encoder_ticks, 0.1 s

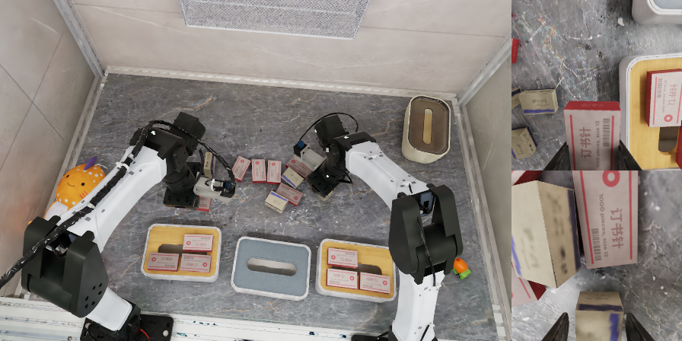R joints 23 123 92 -52 -3 -28, 399 -128 30, 9 10 -99, 76 -65 0, 49. L joints -19 95 78 -69 8 74, 283 185 132, 1 -14 -99, -100 2 -1, 37. Camera -25 29 917, 45 2 -89, 9 -100 2
2308,3448,3096,1458,2012,1731,49,1837,3124,2930,1258,2134,2884,37

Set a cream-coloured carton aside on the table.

2309,3439,3114,1427,2014,1732,50,1837,3124,2930,1258,2134,2884,22
